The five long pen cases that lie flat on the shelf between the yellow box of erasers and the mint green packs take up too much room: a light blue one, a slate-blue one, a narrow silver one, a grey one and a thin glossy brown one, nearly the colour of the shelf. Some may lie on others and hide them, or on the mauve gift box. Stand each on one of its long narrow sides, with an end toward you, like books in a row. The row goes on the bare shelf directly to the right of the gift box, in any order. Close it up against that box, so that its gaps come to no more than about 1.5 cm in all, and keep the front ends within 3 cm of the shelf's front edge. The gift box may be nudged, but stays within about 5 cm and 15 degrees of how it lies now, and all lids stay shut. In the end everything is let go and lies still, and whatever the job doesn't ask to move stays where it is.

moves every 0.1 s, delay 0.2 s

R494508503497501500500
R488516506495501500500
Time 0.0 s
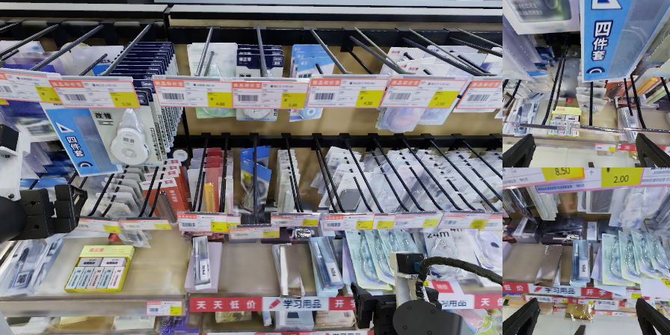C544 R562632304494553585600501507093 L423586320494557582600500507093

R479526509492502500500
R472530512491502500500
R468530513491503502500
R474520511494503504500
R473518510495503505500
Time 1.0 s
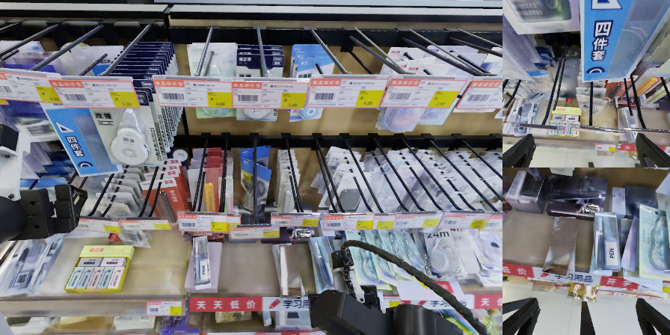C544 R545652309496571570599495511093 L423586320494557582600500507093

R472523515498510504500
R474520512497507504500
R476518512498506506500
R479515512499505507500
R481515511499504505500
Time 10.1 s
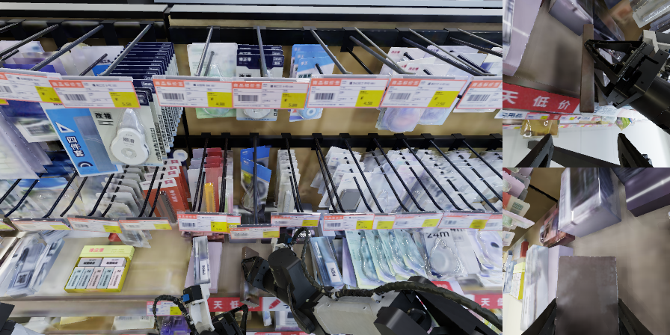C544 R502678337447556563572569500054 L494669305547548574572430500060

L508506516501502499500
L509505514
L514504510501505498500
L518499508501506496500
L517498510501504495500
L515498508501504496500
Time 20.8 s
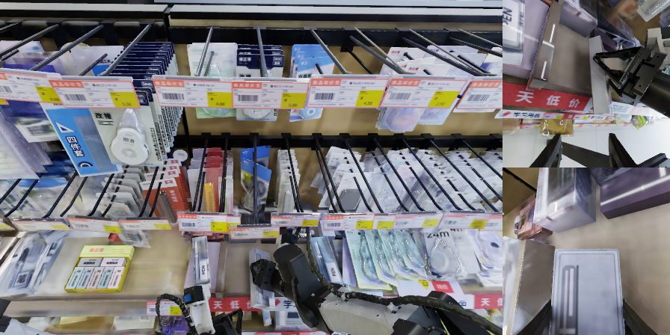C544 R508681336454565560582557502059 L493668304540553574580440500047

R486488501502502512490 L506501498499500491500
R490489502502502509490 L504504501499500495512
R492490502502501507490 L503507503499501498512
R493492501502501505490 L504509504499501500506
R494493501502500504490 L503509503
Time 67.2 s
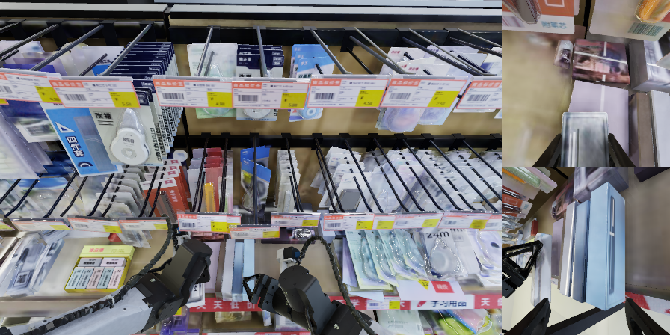C544 R503670319440557556571570504073 L465671339500568573598486513041

R487489492505516497500 L515487507504502478490
R488487492507517498500 L517484506504503478490
R487482493509517501500 L518481506505504477490
R484480490509515503500 L518480506506504478490
R488481495508514503500 L515481506506503481490
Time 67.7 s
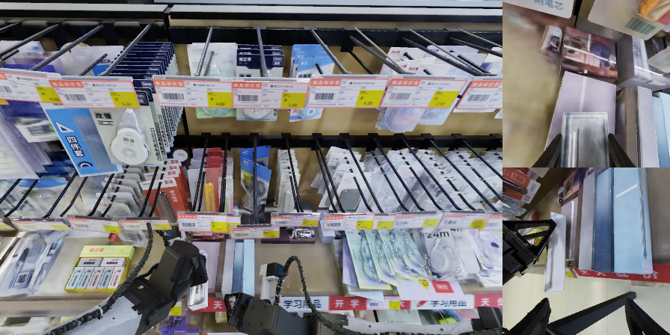C544 R493668309445558560575567503073 L467672338516568572593466512041

R492484500508514503500 L514481504506504483490
R492485501508513504500 L513480503506503483490
R491487501507511503500 L512479503507503484490
R492489501506509503500 L511480503507503486490
R494488503506508503500 L509480504507502487490
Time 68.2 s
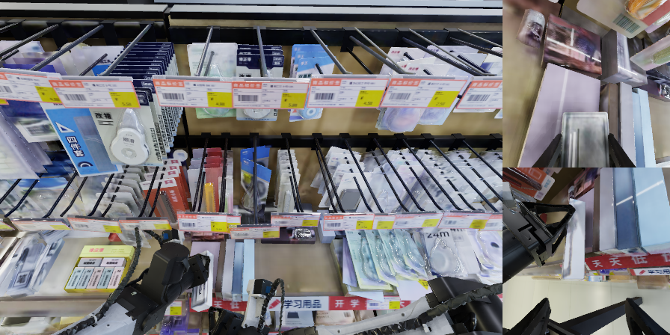C544 R486666302449555566574567502073 L470671337531564571586449508041

R495489502506507502500 L508480505507502489490
R496490503506506501500 L507480506507501490490
R495492506505506501500 L508481505506501489490
R495493509505505501500 L508482504506502487490
R493494510505505502500 L508482504507502486490
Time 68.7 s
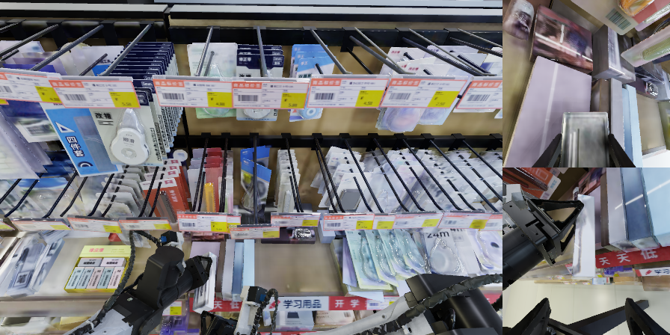C544 R483665300450552569573568501073 L472671336538560570581442506041

R494492509504504503500 L507481505507502488490
R495491508504504502500 L508479506507502491490
R498491508504504501500 L507477508508501493490
R499492509505504500500 L505478508507500494490
R499492509505504500500 L504479508507500495490
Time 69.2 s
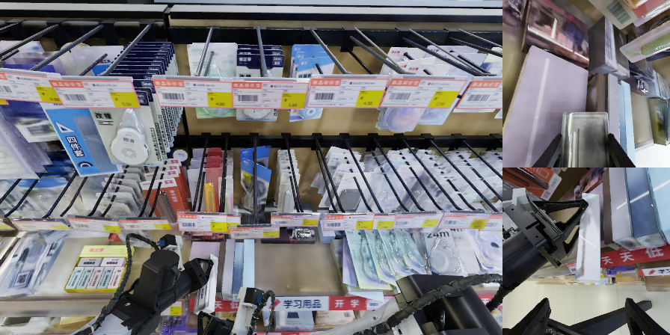C544 R481666300450551569572569501073 L473672334544557569576435505041

R499492509505504500500 L503480507507500495490
R500493507504503500500 L503483507506500496490
R500494505503502500500 L502488506504499497490
R501497503 L501493504
R501499502 L501496503
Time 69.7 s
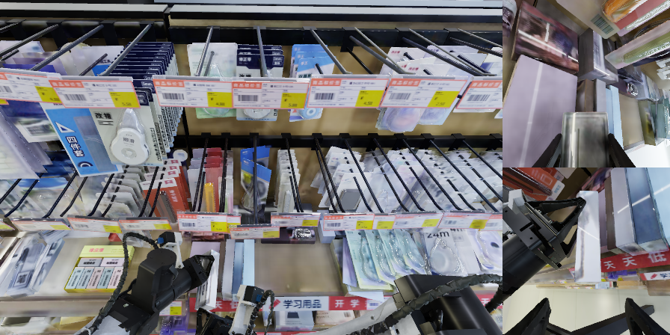C544 R481664302451549572572570501073 L474668336547552572573432502041

R500500500 L500497502
L500497502
L500497502
L500498501
hold
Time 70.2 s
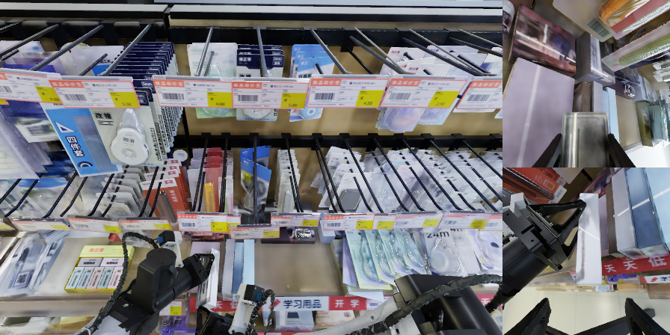C544 R481663302452548573572570502073 L474667336547550572572431501041

hold
hold
R502507506499500498500
R503513512499499497500
R503514512499499497500
R499514509499497498492
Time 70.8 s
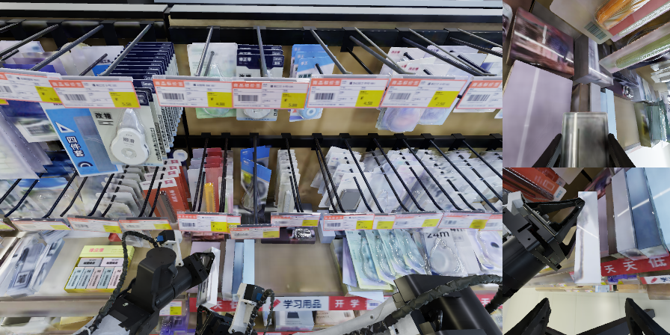C544 R481663304453548574572569501073 L474666336547550573572430501041

R494512507499496499492
R493510507498497500500
R493510506498497500500
R494509504498497500500
R496508502498497500500
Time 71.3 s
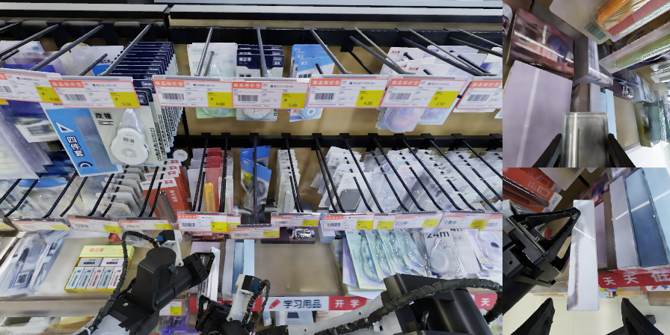C544 R480666309454548575573569500066 L474666336547550573572430501041

R496506501499497500493
R495504501499497501493
R494504502
R495504502498498500491
R496504500498497500491
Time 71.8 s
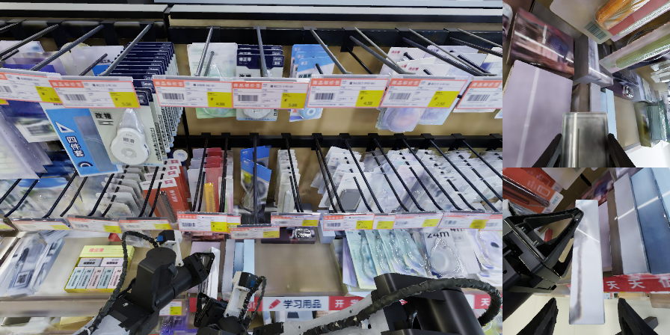C544 R478666311454547575572569501059 L474666336547550573572430501041

R496502498498497501485
R496501498498497501489
R497502498498498501473
R497502498499498501478
R498502498499498501488
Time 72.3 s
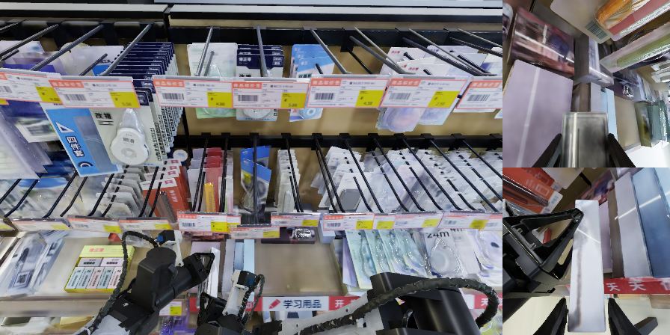C544 R478667312454548575573569501035 L474666336547550573572430501041

R498501498499498501489
R498501498499498501489
R498501498
R499501498
R499501498
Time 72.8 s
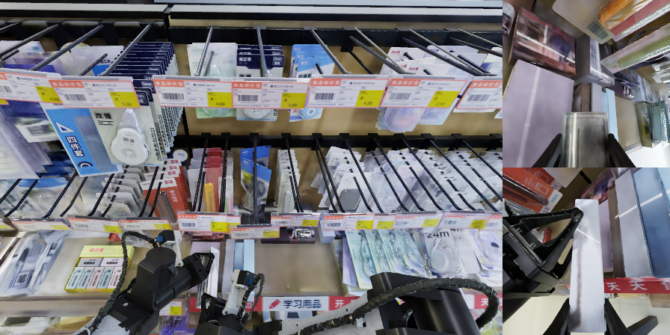C544 R477667312453548574572569501030 L474667336547550573572431502041

R499501498
hold
hold
L501499500500501500524
L500499500500501500524
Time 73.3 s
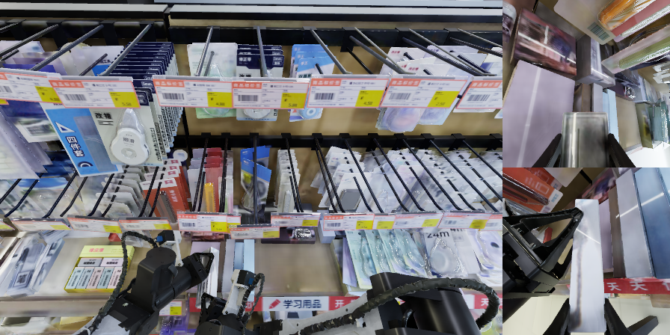C544 R477667312453548574572569501030 L474667336546550573572431502041

L500499500500501500516
R504500502
R504500503501502498490 L493491502501500502500
R504500503501502498490 L488484504501501503500
R510490502501504498490 L477481496501501502523
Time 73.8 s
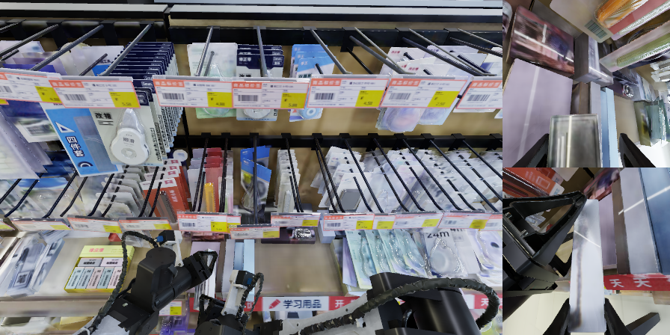C544 R476667311450549572571570502030 L474666336548550572572430501063

R515479502500506498490 L471485486499502502523
R514476503500506499490 L477498481496503502511
R521472503501506496490 L482510475493504502508
R532477502501506489490 L485518472492505502508
R533482501501505487490 L486517475493504501505
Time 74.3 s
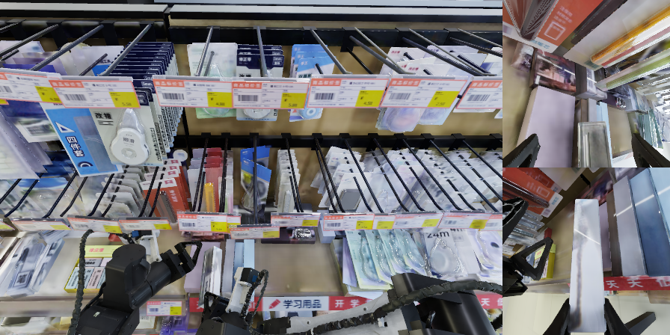C544 R480664311454550573573569499030 L464656336545544578571430499087

R536486503503502482490 L494517481493504501500
R539491505504500477490 L503519486492506501500
R543500507505498472490 L505519489492505501500
R544503509506496470490 L503515492494503501500
R548500511505498469490 L502513493495502501500
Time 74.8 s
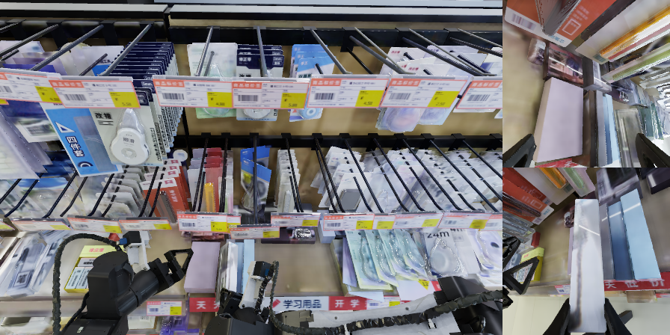C544 R491659311463557574583556499030 L459657331545545577572430499093

R551496512504500468490 L502512494495502500500
R551497509502502467490 L501511495496501500500
R548498506501503467490 L501508497
R540512504500503472490 L500505498
R534524503501503476490
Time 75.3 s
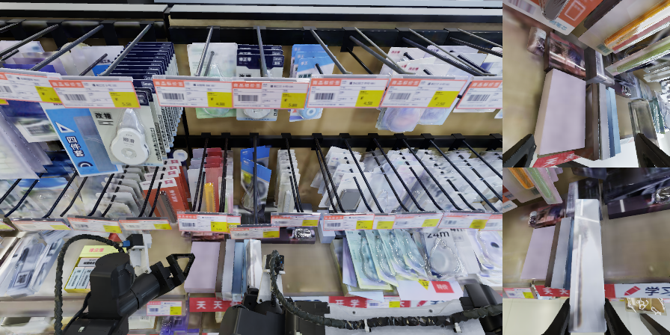C544 R506660314483564575597524501030 L460660329547549574572430500093

R526524503501502483490
R516524502502501489490
R504519502502501495490
R498518503502501498490
R496515502
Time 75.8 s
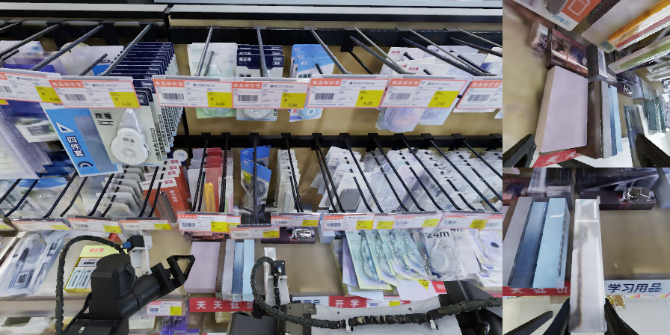C544 R515670314500568573600500500030 L460661329547549573572430501093

R496510502
R496508502
R497506502
R498506502
R498506501502501500490
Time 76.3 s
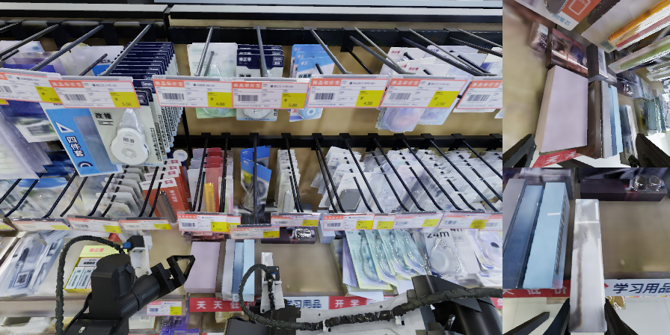C544 R513676314501569573600499500030 L460661329547550573572430501093

R498506501
R499506501
R501503501
R502501501
R503499501
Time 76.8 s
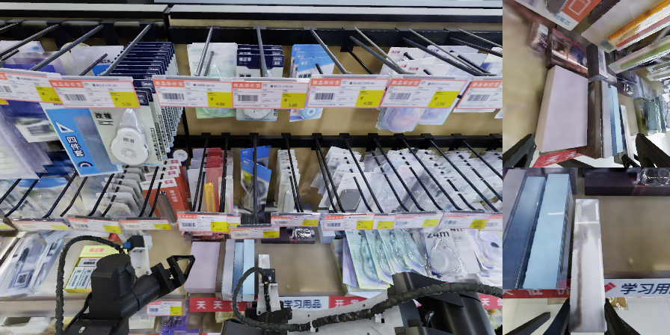C544 R512679314501569573600499500030 L460661329547550573572430501093

R504499501
R504499500
R505499500
R505499501
R505499502
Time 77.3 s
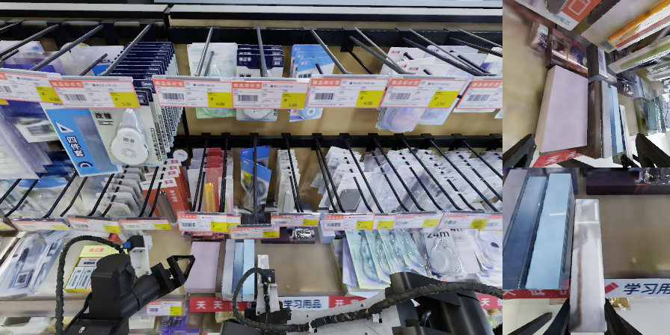C544 R511680314500569573600501500030 L460661329547550573572430501093

R504499501
R503499501
R502500501
hold
hold
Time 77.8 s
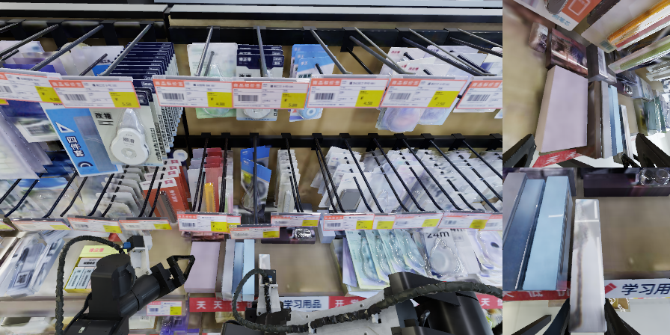C544 R512679314501567574600500499030 L460661329547549573572430501093

hold
R492498501501500501490
R485496503502500503490
R480499503502500503490
R475500503503500505490
R479502502502500505490
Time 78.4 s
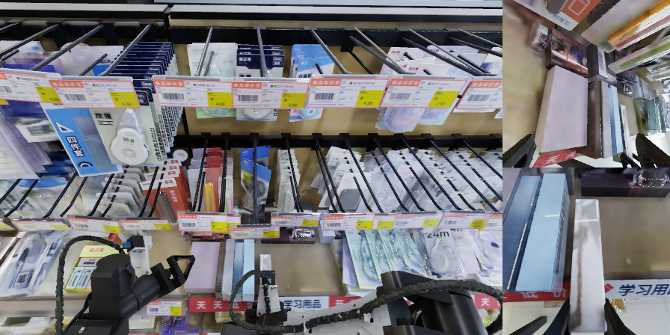C544 R512680315503567574600496499030 L460661329547549573572430501093

R486503501502500505490
R488500501501501506490
R490499500501500505490
R494500499500500503523
R497502498499500502523
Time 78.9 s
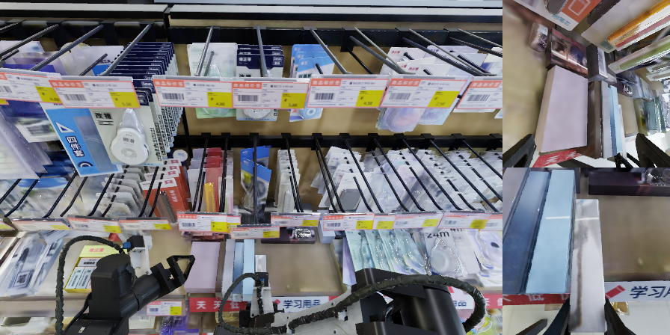C544 R509682315503566575600496499030 L460661329547549573572430501093

R498503498498500502516
R498503498
R496499489499500501500
R495495480
R495495471
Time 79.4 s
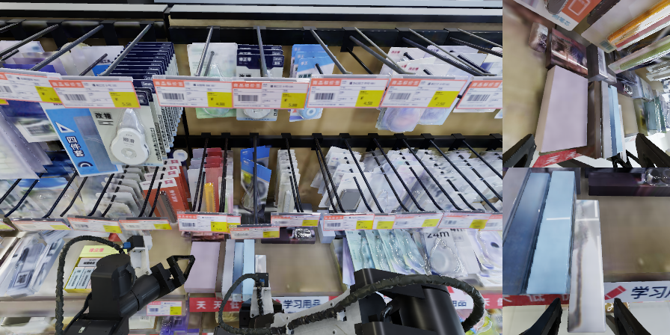C544 R509682315503565576600497499051 L460661329547549573572430501093

R498496469498502502500
R503499478498504501463
R506500487497505500463
R504499498497504502480
R501499503497503503500
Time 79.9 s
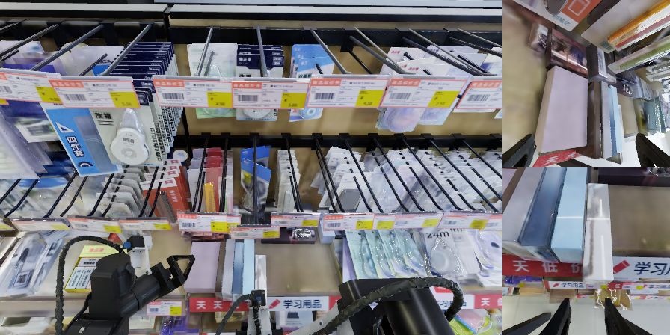C544 R507682305500565576600498502025 L460661329547549573572430501093

R501499511498502503500
R502499519499501502500
R501500524
R497500527498498500500
R493500522497496501500
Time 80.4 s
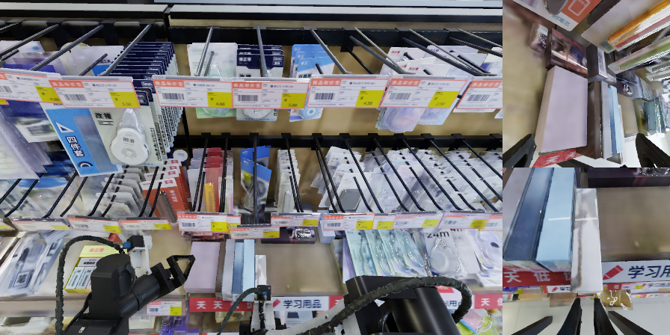C544 R509681309502565576600500497014 L460661329547549573572430501093

R491500516497495501500
R490500499497495501500
R491499486497496500500
R493485479497497501540
R494471476497499501540
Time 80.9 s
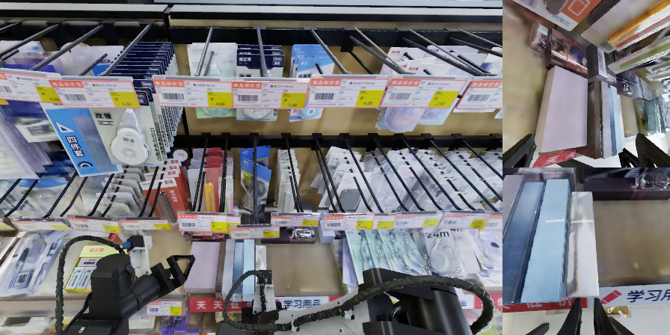C544 R510681316503564576600498497014 L460661329547549573572430501093

R498463483498502502540
R502462489498503502540
R508476495498503499530
R508488497498502498511
R505495497
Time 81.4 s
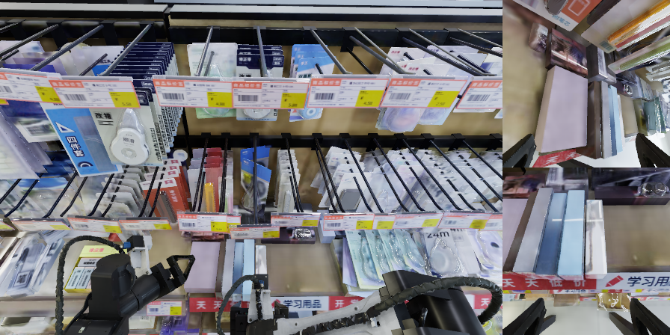C544 R507671310500565576600501500087 L460661329547549573572430501093

R501496497
R498496497
R497496498
R496497498
R497498498
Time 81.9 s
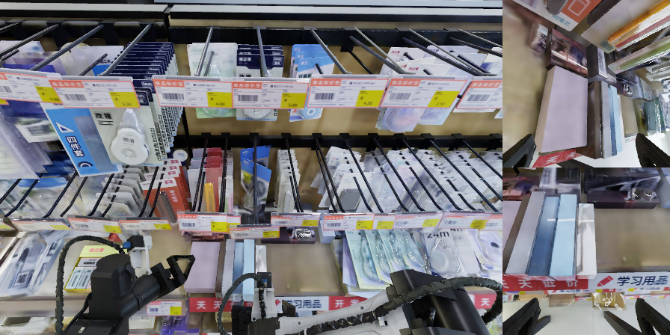C544 R509669310503565576600497499092 L460661329547549573572430501093

R498500498
R499501498
R500502498
hold
hold
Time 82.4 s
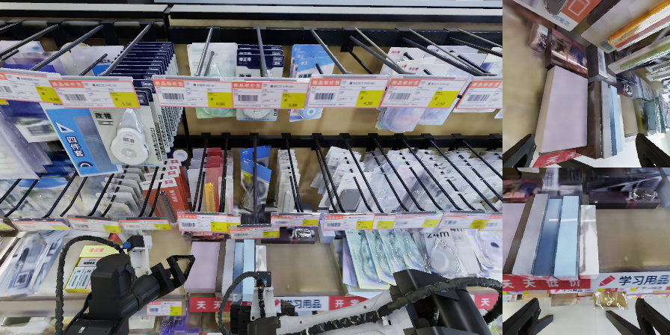C544 R508669309502565576600499499092 L460661329547549573572430501093

hold
hold
hold
hold
hold
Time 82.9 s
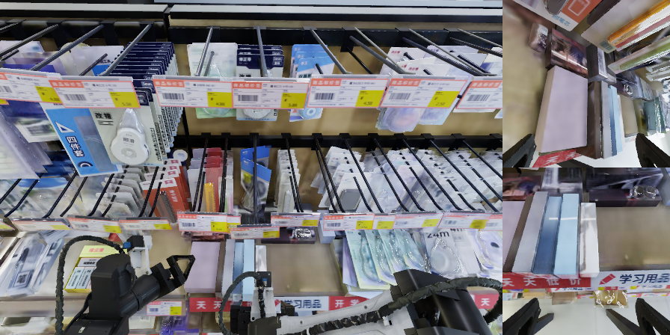C544 R508669309502566575600499499092 L460661329547549573572430501093

hold
hold
hold
hold
hold
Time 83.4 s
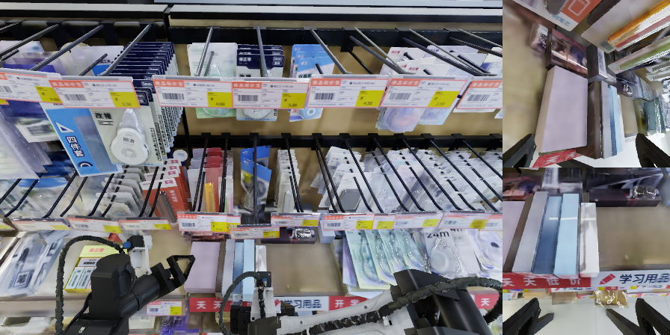C544 R508669309502566575600499499092 L460661329547549573572430501093

hold
hold
hold
hold
hold
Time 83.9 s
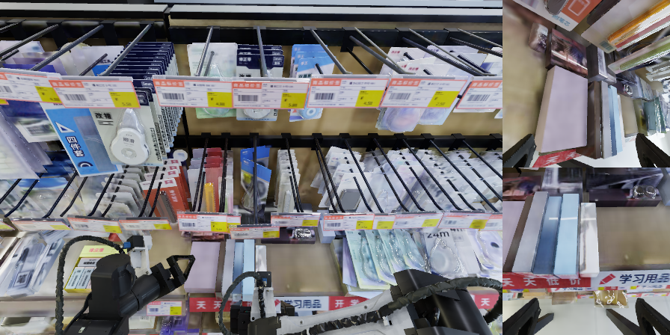C544 R508669309502566575600499499092 L460661329547549573572430501093

done
